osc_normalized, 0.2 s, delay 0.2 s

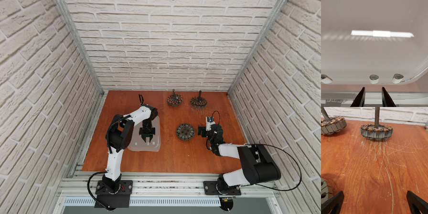R 370 -274 74, 89 -2 -46, 2 -100 8, 92. L 265 131 47, -39 0 -92, 2 -100 -1, 24. Camera -117 58 886, 63 -1 -78, 0 -100 2

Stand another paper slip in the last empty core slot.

[0.000, 0.000, 0.000, 0.000, 0.000, 0.000, -1.00, -0.001, 0.001, -0.023, 0.000, 0.000, 0.000, 0.47]
